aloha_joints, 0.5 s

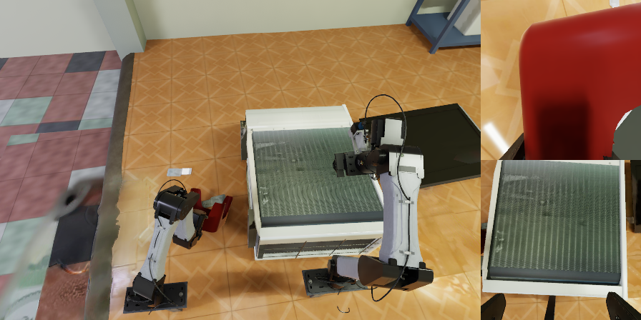R joints -12 76 99 -83 -7 -12, 274 -349 653, 51 1 -86, 2 -100 0, 92. L joints -27 144 35 53 -19 -96, 323 208 159, 60 6 -80, 78 -27 57, 54. Camera -130 10 1319, 56 -3 -83, -8 -100 -2
[-0.464, 2.522, 0.606, 0.921, -0.325, -1.682, 0.59, -0.213, 1.321, 1.728, -1.454, -0.116, -0.201, 1.00]

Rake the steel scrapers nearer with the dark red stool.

[-0.343, 2.243, 0.602, 0.656, -0.268, -1.583, 0.16, -0.213, 1.321, 1.728, -1.454, -0.116, -0.201, 1.00]
